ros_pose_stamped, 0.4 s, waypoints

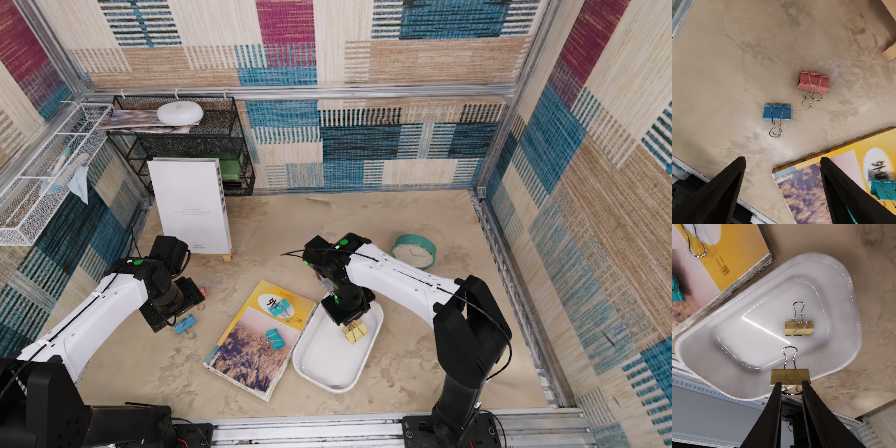R 220 -101 124, -5 -4 -100, 56 -83 1, 19. L 259 305 115, 19 16 -97, 64 -76 0, 74. Camera -120 -75 884, 63 0 -77, -3 -100 -2
right_pose: {position: {x: 0.2198, y: -0.1009, z: 0.1242}, orientation: {x: 0.955, y: 0.295, z: -0.028, w: 0.015}}
right_gripper: {position: 0.0189}
left_pose: {position: {x: 0.2588, y: 0.3047, z: 0.1151}, orientation: {x: -0.932, y: -0.340, z: -0.118, w: 0.045}}
left_gripper: {position: 0.0743}

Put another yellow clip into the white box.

right_pose: {position: {x: 0.1917, y: -0.0927, z: 0.1254}, orientation: {x: 0.959, y: 0.283, z: -0.005, w: 0.010}}
right_gripper: {position: 0.0001}
left_pose: {position: {x: 0.2587, y: 0.3048, z: 0.1151}, orientation: {x: -0.932, y: -0.340, z: -0.118, w: 0.045}}
left_gripper: {position: 0.0750}
